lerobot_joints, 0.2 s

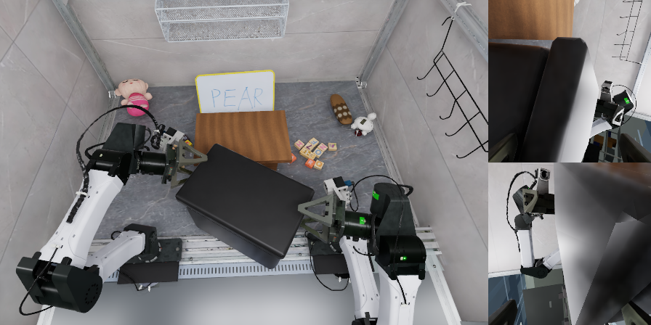R joints -1 5 44 -78 -72 53, 10 -140 272, 27 94 -19, -6 -18 -98, 93. L joints -12 53 51 -54 63 -38, 161 120 262, 6 -92 -38, 5 -37 93, 93. Camera -184 4 874, 50 -1 -87, -4 -100 -1
{"right_j1.pos": -1.3, "right_j2.pos": 4.6, "right_j3.pos": 44.3, "right_j4.pos": -78.0, "right_j5.pos": -72.2, "right_j6.pos": 53.4, "right_grip.pos": 100, "left_j1.pos": -12.2, "left_j2.pos": 53.2, "left_j3.pos": 50.7, "left_j4.pos": -53.7, "left_j5.pos": 62.6, "left_j6.pos": -37.7, "left_grip.pos": 100}

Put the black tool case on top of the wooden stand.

{"right_j1.pos": -1.2, "right_j2.pos": 5.8, "right_j3.pos": 46.4, "right_j4.pos": -74.8, "right_j5.pos": -75.3, "right_j6.pos": 51.9, "right_grip.pos": 100, "left_j1.pos": -12.6, "left_j2.pos": 52.3, "left_j3.pos": 53.0, "left_j4.pos": -50.9, "left_j5.pos": 70.1, "left_j6.pos": -39.0, "left_grip.pos": 100}
